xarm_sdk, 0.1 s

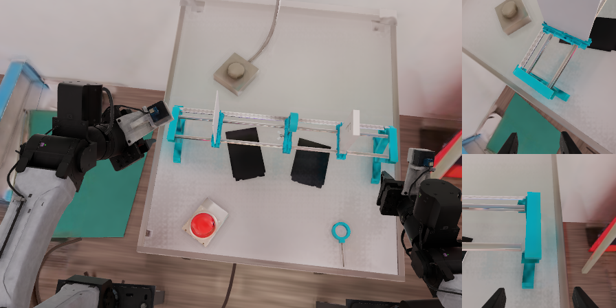R 293 -296 103, 78 -4 -63, -2 -100 3, 58. L 324 232 188, 48 -37 -80, -82 -50 -26, 38. Camera 48 52 900, 32 1 -95, 6 -100 1
right.set_servo_cartesian([292.5, -296.4, 102.5, 176.9, -51.1, 1.0])
right.set_gripper_position(520)
left.set_servo_cartesian([323.8, 231.7, 187.5, -161.8, -33.0, -68.8])
left.set_gripper_position(343)

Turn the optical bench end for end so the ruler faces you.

right.set_servo_cartesian([303.3, -291.9, 93.3, 180.0, -56.8, -3.0])
right.set_gripper_position(517)
left.set_servo_cartesian([337.7, 194.3, 174.2, -145.8, -31.7, -95.4])
left.set_gripper_position(345)
